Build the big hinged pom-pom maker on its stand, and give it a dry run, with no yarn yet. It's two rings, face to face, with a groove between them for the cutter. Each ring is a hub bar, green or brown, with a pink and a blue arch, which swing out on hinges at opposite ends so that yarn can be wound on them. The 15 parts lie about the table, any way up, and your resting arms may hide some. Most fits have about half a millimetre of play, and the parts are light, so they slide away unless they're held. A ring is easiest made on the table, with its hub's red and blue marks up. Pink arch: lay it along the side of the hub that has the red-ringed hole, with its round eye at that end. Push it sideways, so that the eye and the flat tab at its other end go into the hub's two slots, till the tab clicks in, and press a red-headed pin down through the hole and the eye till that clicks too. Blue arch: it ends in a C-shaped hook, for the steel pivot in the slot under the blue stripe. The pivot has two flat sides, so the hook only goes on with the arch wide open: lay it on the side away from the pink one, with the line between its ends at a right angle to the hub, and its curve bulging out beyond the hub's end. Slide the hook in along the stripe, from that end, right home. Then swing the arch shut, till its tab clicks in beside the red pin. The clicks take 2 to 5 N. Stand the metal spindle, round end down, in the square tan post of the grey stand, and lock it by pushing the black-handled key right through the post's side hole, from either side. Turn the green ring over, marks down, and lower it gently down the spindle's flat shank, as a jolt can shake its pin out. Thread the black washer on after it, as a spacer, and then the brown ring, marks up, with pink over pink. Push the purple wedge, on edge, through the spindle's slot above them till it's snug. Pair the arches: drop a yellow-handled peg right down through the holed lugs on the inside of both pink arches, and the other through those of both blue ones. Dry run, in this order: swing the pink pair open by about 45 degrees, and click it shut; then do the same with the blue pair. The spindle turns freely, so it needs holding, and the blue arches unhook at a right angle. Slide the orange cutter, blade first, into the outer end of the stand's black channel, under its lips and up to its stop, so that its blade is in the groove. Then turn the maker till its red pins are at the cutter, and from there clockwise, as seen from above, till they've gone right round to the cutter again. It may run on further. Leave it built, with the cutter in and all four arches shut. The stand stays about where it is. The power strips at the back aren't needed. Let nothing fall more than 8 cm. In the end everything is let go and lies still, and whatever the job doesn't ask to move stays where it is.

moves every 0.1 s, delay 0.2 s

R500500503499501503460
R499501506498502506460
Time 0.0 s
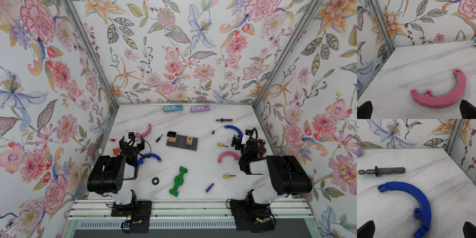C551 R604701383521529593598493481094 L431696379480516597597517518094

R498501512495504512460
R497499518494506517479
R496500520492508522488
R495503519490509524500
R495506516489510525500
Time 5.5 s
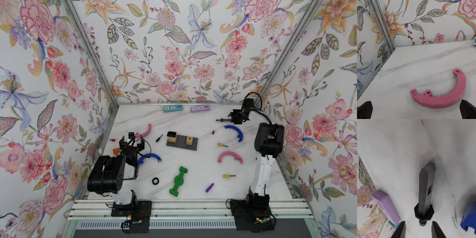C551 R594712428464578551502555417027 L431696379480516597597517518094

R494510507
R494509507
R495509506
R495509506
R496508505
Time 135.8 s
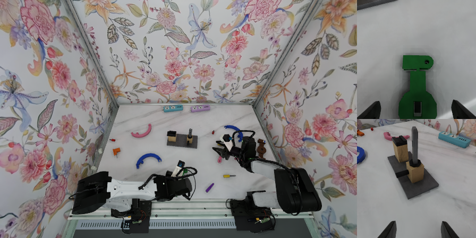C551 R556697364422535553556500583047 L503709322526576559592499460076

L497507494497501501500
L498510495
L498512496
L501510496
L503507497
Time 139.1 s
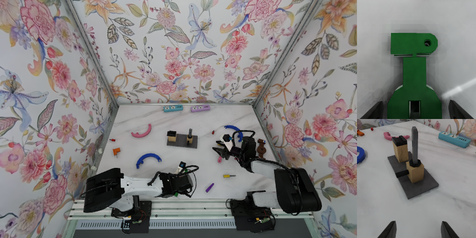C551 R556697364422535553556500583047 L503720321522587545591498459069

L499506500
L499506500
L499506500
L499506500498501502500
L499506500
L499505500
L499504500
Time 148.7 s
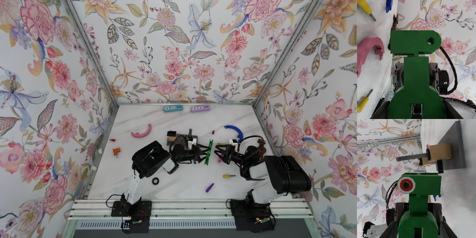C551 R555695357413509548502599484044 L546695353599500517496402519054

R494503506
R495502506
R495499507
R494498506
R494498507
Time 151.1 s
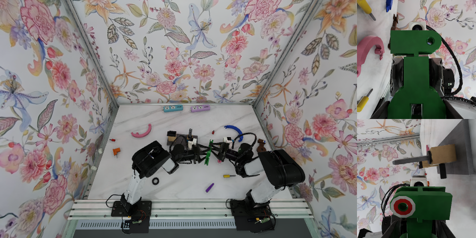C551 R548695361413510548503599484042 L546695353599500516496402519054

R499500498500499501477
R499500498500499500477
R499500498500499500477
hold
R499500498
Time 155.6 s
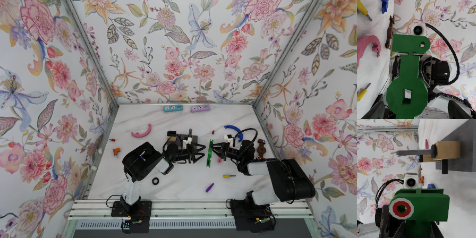C551 R548692359410516541515599494024 L537688352598499519496401517068

R491513491499489485490 L468520525493487516500
R490507493502489486490 L466520527493487517500
R490502495504490486490 L462513529495486515500
R491503495504490485490 L463512528496487515500
R491504496504491485490 L465512528496488514500
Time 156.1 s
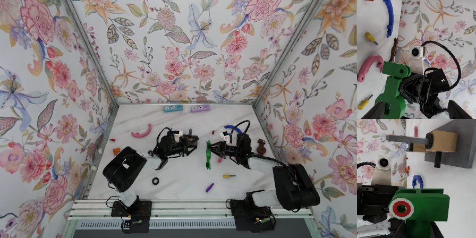C551 R545693358409530530532595502024 L527683361594510533504402518068

R491503496505491485490 L464510530497488514500
R490504495505491484490 L463509530497489513500
R491504496504492485490 L465509528497489513500
R490504497505491484490 L464509528497488513500
R490506497505491483490 L463510528497488514500
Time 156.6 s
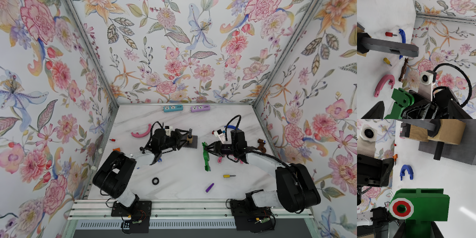C551 R540693355412543520546588514024 L513684372586522546513403522068

R491507497504492484490 L465509526498489513500
R489510496504491482490 L463511527498486514500
R488513495504490480490 L463513526497485516500
R485513495505488478490 L469513521497486515500
R486514495506488477490 L474511517498488513500
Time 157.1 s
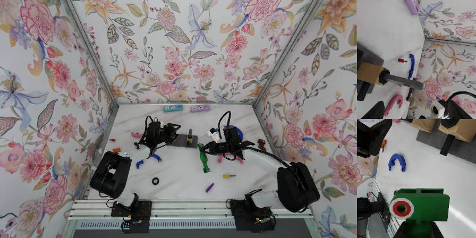C551 R534693353419556514558576529024 L501685383574533558522406526068

R487516495506488476490 L482511509498491509500
R489517495506488476490 L487510505498494507500
R489519496507488476490 L490507504498496505500
R491519496507488476490 L492505503499497504500
R492520496507488475490 L493504503499498503500
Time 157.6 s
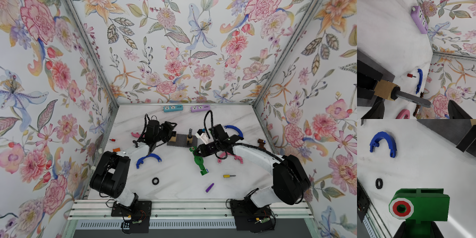C551 R525696349433574506567557548024 L496687387564541565528409530068

R492521497507488475490 L493503503499498503500
R494522498508488475490 L494503502499499503500
R496524499508488475490 L494503502499499503500
R498525499508488475490 L494502503500499503500
R499525501509488475490 L494502503500498503500
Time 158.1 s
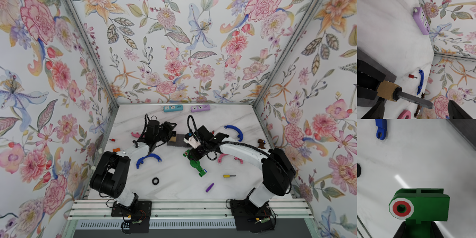C551 R518701346452588504567533566024 L495688387564542565528409531068

R501527501508488476490 L494502503500498503500
R503527502508489477490 L494501503500498503500
R506521503505493482490 L494501503
R508519504504497487490 L494501503
R508516504502499491490 L494502502
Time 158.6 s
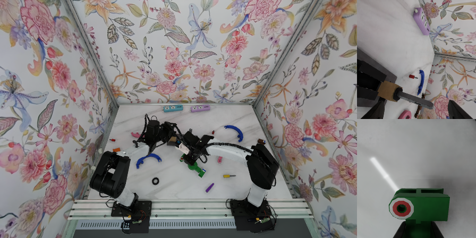C551 R514710345473596507559510580024 L495688387563542565528409531068

R507517504502500492490 L494502502
R505519502501500493490 L495501502
R505520501500500493490 L495501502
R506521500499500494490 L495501502
R507521500499500494490 L495500502
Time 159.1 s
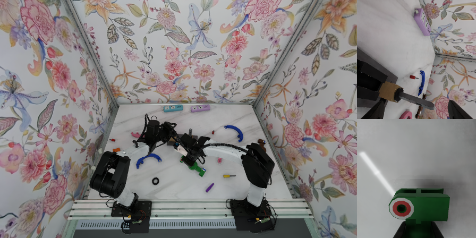C551 R515713346479597510557504582024 L495688387563543565529409531068

R507522499499501494490 L495500502
R507518500499501494490 L495500502
R507515500499501495490 L495500502
R507513500499501495490 L495500502
R508512499499501495490 L496500502
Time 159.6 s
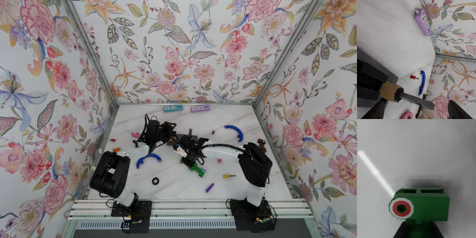C551 R514716346479597510556503583024 L495688387563543565529410531068

R508512499499501494490 L498500501
R508511499498501494490
R508511499498501494490
R508511499498501494490
R508511499498501494490
R507511499498501494490
R508511499498501494490
R507509499499501495490
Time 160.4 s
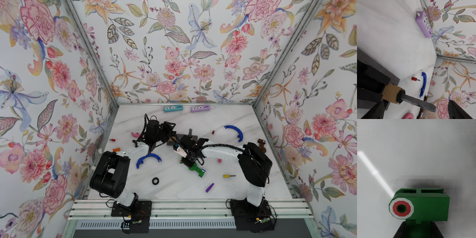C551 R514717346479597511556503583024 L494688388561544566530410531068

R505505500499501496490
R505504500499501497490
R505504499499501497490
R505504499499501497490
R505504499499501497490
R505504500499501497490
R505504499499501497490
R505504499499501497490
R505504500499501497490
R505504500499501497490
R505506499500501497490
R506508499500501497490
R507510499500501497490
R507511498
R505509499
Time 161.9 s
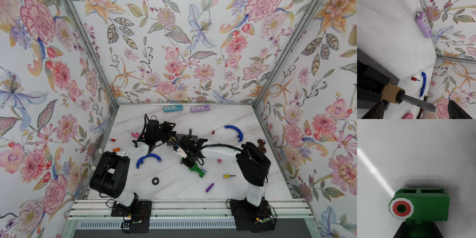C551 R515719346482598510556502582024 L494688388561544566530410531068

R504506500
R502504501
R503504500
R503505500
R503505500
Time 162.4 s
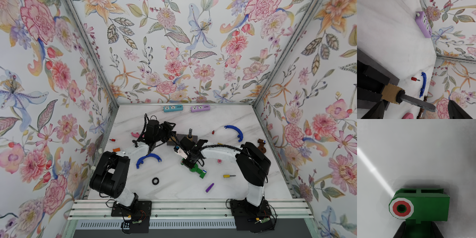C551 R516720345482598510557502582024 L494688388561544566530410531068

R503505500
R504505500
R504505500
R504505500
R504505500
R504505500
R503504500
R503504499
R502503499
R501502499
R501502499
hold
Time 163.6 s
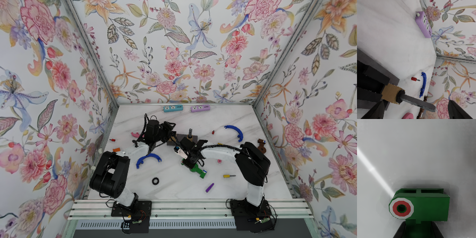C551 R517721346483598510557501582024 L494688388561544566530410531068

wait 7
R501501500500501500538
R501501500500501500538
R501501500500500500531
hold
R499498501
R498498501
R498498501
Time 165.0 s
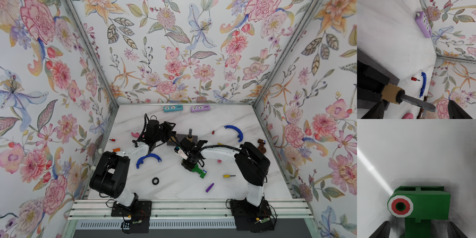C551 R517722345484598510557501582061 L494688388561544566530410531068

R498498501
R498498501
R498498501
R499498501
R499498501
R499498501
R499498500
R499498500
R499498500
R499498500
R499498500
R499498501
R499498500
R500489500
R501472499
R502463498
R500464500
R499470501
R500481500
R500487500
R499487501
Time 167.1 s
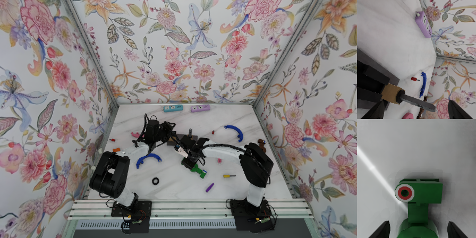C551 R518716345485598510557501582061 L494688388561544566530410531068

R497486502
R497487502
R497487502
R497488502
R497488502
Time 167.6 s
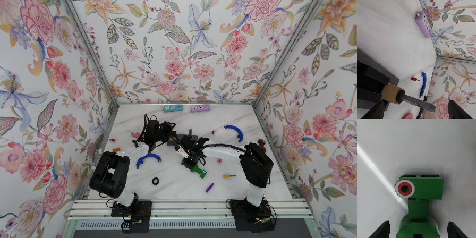C551 R519716344486599509557501582061 L494688388561544566530410531068

R497488502
R497487502
R497488502
R497488502
R499486503501497501478
R501484503501494500478
R508482505502488497488
R514481505502482494500
R523481507502478491500
R530481509502476490500
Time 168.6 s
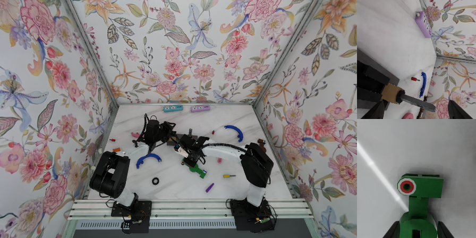C551 R519714344487599508551500586040 L494688388561544566530410531068

R536482510502475489500
R540483510502474489500
R542484510502473489500
R544485510502472488500
R546489509501472487500
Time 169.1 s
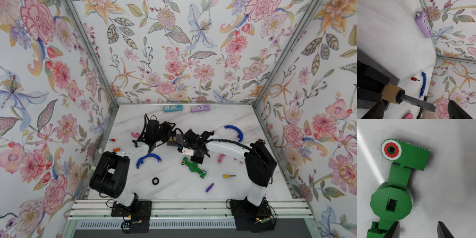C551 R530710348497600507527494596040 L494688388561544566530410531068

R549493507500471486500
R551496505499471486500
R551496505499471486500
R549496505500472486500
R547497506500471486500
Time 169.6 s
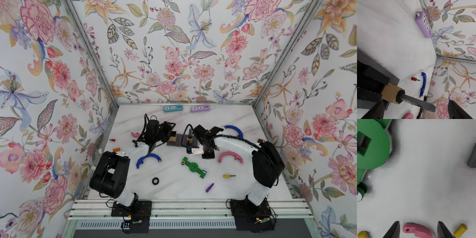C551 R545708353507599510496490599040 L494688388561544566530410531068

R544499506500471486500
R540500507500472486500
R527499505500479490500
R524499505500479490500
R523499505500479491500
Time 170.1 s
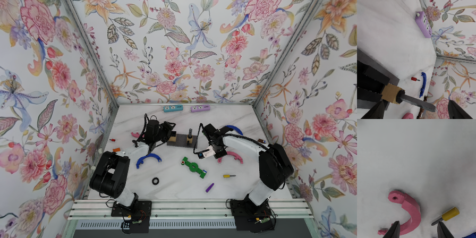C551 R561708356519597514465493593040 L494688388561544566530410531068

R521499503500482492500
R519502503500484492500
R514504503501486493500
R513506502500488494500
R512504502500490495500
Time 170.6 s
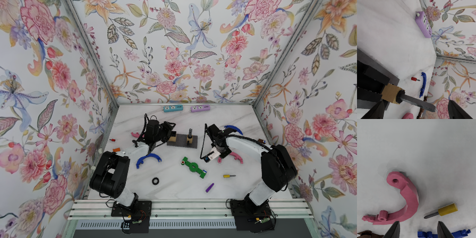C551 R567709358523595519447496585040 L494688388561544566530410531068

R510503502501493496500
R508504501501495497500
R508506500500497498500
R507505500
R507503500
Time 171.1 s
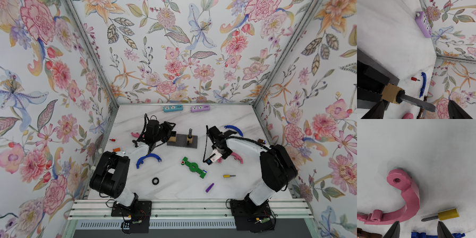C551 R569712359526594522438499578040 L494688388561544566530410531068

R506502499
R507502497
R507502497
R507501496
R507501496
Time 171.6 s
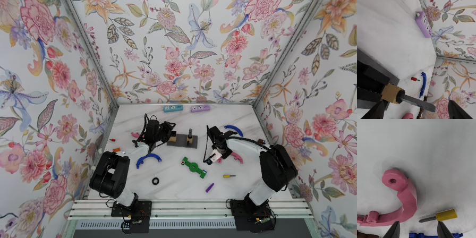C551 R569713360525594524437497578040 L494688388561544566530410531068

R507501496
R506501496
R507501496
R507501496
R507501496
R507501496
R507501496
R506501496
R504500497
R502499497
R502499498
R502499498
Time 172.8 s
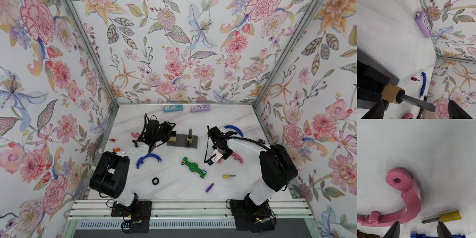C551 R571714360526594523437499577040 L494688388561544566530410531068

R502499498
R502499498
R502499498
R502499498
R501499498
R501499498
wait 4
R502505500500500499493
R503511501500500499493
R503511501
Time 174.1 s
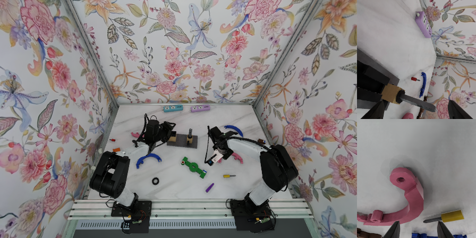C551 R571713359527594522437500577040 L494688388561544566530410531068

R501512504
R499512506
R499514506
R499515505
R500516505
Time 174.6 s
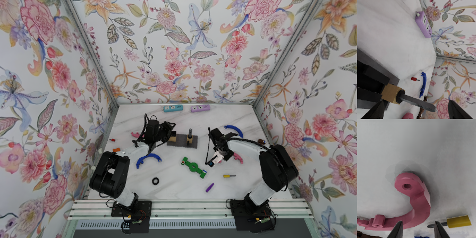C551 R573716358527594522437500577033 L494688388561544566530410531068

R499514505
R499513505
R499512504
R499511503
R499510503
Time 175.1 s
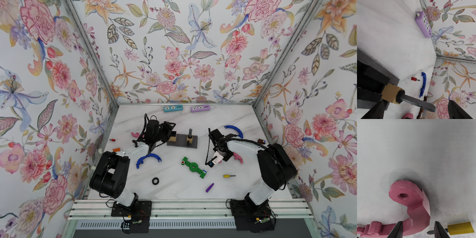C551 R573719359527594523437500577033 L494688388561544566530410531068

R499509503
R499508502
R499508502
R499508502
R499508502
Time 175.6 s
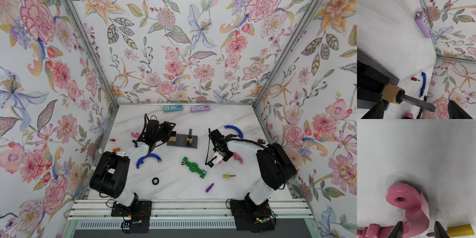C551 R573719359527594523437499577033 L494688388561544566530410531068

R499508501
R499508502
R499506501
R499504502
R499504501
R499504501
R499504501
R499504501
R499504501
R499504501
R499502501
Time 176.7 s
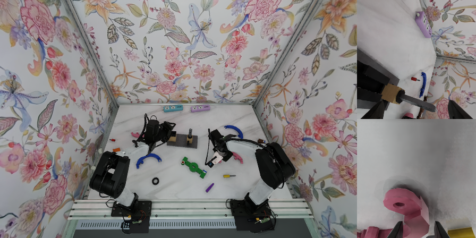C551 R573721359527594522437500577033 L494688388561544566530410531068

hold
hold
hold
R500500501500500500467
R500500500500500500467
R500500500500499500483
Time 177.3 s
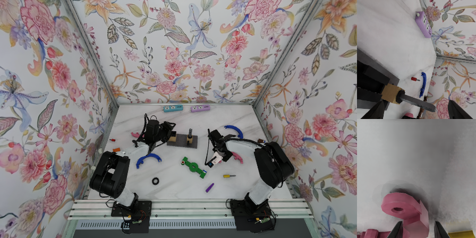C551 R573721359527594522437500577025 L494688388561544566530410531068

R500500501500500500483
R500500501500500500483
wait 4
R500493500 L502500498502503500472
R500486500 L504501495504505500472
R498474500499500502490 L509502489509510501485
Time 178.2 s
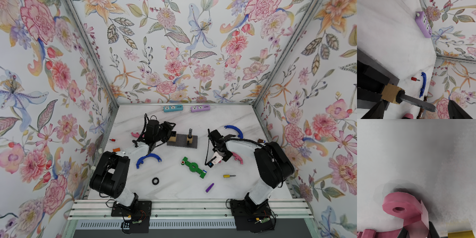C551 R573721360527594522436500577018 L494688388561544566530410531062

R496462500499501504490 L513504483513514501500
R490460499497503510490 L517507478516518502500
R485464495494504516490 L519504478519520501500
R481473491491505521490 L522501478521521501500
R477478488489506524490 L523502477521522501500
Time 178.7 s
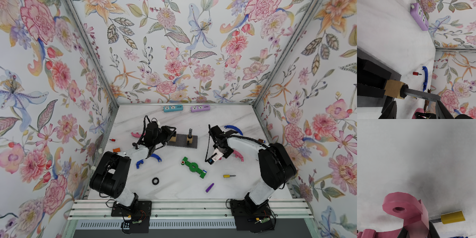C551 R572713361525595521438499578018 L496690384567538563535408518040

R473479488488507526490 L524506475520522502500
R470478489488508528490 L523508474520522502500
R469478490488508528490 L523508473521523502500
R468480488487508529490 L522507473521523502500
R467480488487508529490 L521507473521522502500
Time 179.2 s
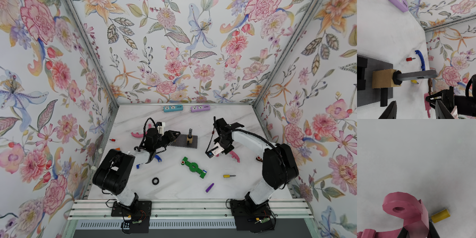C551 R566707361501600509445493583018 L503690378581526553537408488040

R467480489486508529490 L521507471521522502500
R466480490486508529490 L521508470520523502500
R466479491486508530490 L520509470520523502500
R465478490486508530490 L519509469520522502500
R465476491486508530490 L519510469520522502500
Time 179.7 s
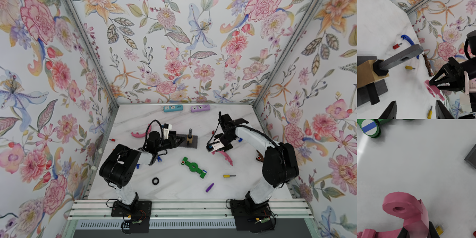C551 R559702359475597498454490588018 L509691371590518539534414461040

R465474492487508530490 L519510469520522502500
R465473494487508531490 L518510470520522502500
R466472495487509531490 L518510471520522502500
R466473495486509532490 L518508472521523502500
R467474495486509531490 L521507476519520501500
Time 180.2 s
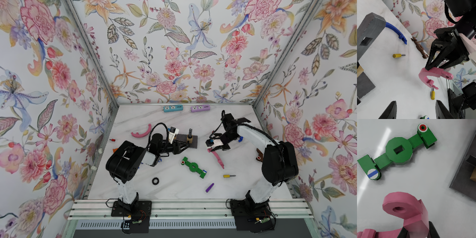C551 R549697357445583489466490594018 L516694362597513518522428434040

R469476494486508530490 L521508478515517501500
R475479496489506524490 L516511483508512501500
R481480497492504519490 L514512488504508502500
R485482498494503516490 L513511493501505501500
R488485497494502513490 L513511495500504501500
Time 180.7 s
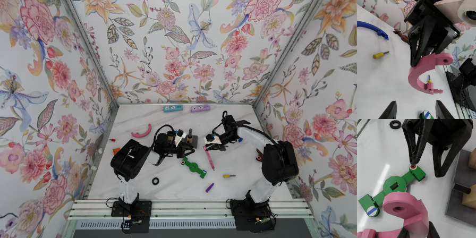C551 R541692356424564486477494597018 L524693356599512502508444418040

R489486496495502512490 L512511496499503501500
R490486497495502511490 L511510498
R492488496496501509490 L511508499
R493488497497501508490 L511508499
R494488496497501507490 L510509500
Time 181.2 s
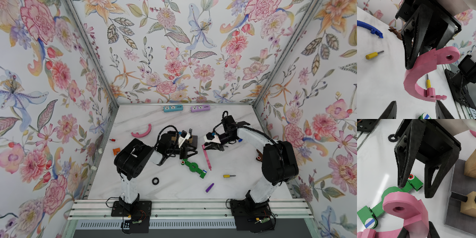C551 R538691356419557486480495598018 L528694354599512498505445417040

R494489496497500507490 L507508500
R494488495497500507490 L504508501
R494488496497500507490 L502508500
R495488496497500507490 L502508500
R495489496497500506490 L502508500
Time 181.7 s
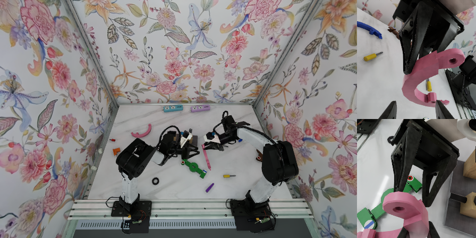C551 R538691357418556486481496598018 L530695354599512498505445416040

R495489496497500506490 L502508499
R495489496497500506490 L502508499
R495489496497500506490 L502507499
R495489496497500506490 L502507499
R495490496498500506490 L502507499
R496492497499500504490 L502508499
R498494497 L502508499
R499496498 L502506499
